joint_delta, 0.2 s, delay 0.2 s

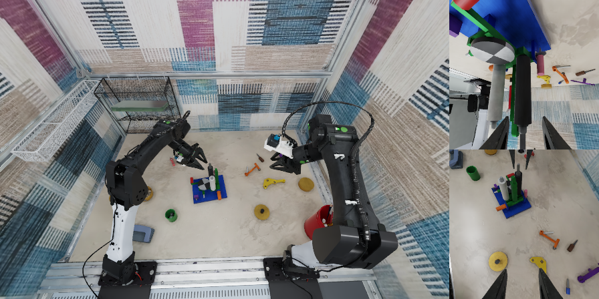R joints -10 87 97 -89 -41 -77, 295 -240 285, 25 61 -75, 94 -33 5, 32. L joints -21 132 127 -84 45 -91, 381 29 156, -25 -67 -70, 94 -35 0, 35. Camera -45 -60 794, 62 -1 -78, -3 -100 -1

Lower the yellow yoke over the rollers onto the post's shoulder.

R506560507505621420501 L503501497494497503501
